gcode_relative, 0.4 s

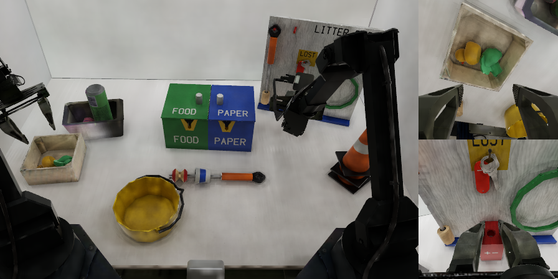R 555 -277 97, 93 -30 -22, -31 -95 -1, 23. L 342 437 136, -13 -29 -95, 53 -83 18, 65. Camera -257 -6 697, 72 1 -70, 1 -100 0

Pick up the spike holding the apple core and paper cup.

T1 G91 G1 X-59.1 Y20.8 Z30.2 A1.7 B0.8 C0.2 S23.4
T2 G91 G1 X0.0 Y0.0 Z0.0 A0.0 B0.0 C0.0 S66.4
